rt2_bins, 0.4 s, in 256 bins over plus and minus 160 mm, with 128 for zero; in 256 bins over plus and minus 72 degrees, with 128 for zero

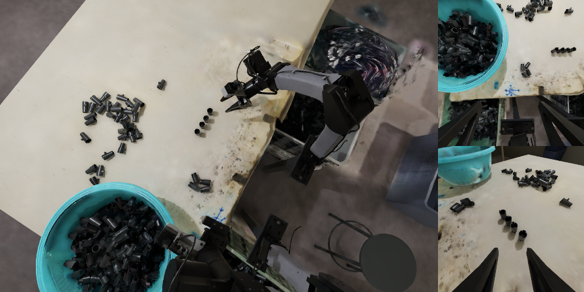R 411 -194 109, 51 70 -51, 79 -61 -4, 46. L 271 229 316, 45 -2 -89, -2 -100 1, 92. Camera 288 80 848, 9 -15 -98, -87 -50 0

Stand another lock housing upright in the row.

0 128 128 128 128 128 128 126 128 128 128 128 128 128 0
